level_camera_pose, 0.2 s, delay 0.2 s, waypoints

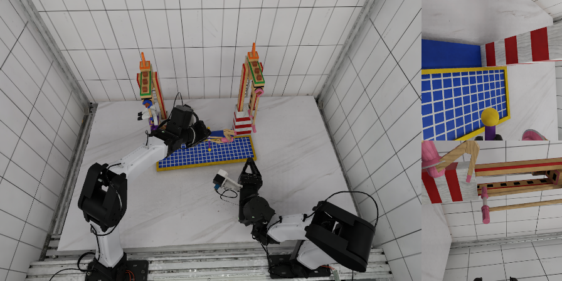R 130 729 395, 10 -9 99, 5 -99 -10, 21. L -10 776 550, 59 62 51, 71 -71 3, 6. Camera 933, 0 83 55, 100 0 0
R533682349510491599505401490021 L497694387559562551571429503006

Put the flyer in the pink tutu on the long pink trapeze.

R533682349510491599504400491021 L500692395561553559561421509000
